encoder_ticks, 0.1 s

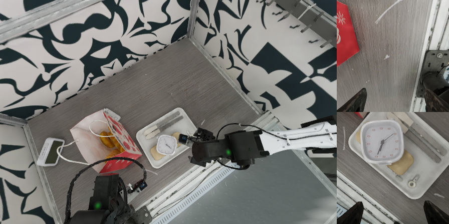R joints 63 58 52 -60 10 21, 129 -116 148, 31 26 -91, 64 -77 0, 91. L joints -33 63 56 -83 0 57, 126 225 134, 0 0 -100, -100 0 0, 81. Camera 149 -1 750, 26 -18 -95, -56 -83 0
2767,2711,2637,1362,2156,2288,91,1675,2760,2680,1106,2046,2696,81

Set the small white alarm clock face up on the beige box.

2764,2708,2647,1344,2153,2286,92,1675,2760,2680,1106,2046,2696,82
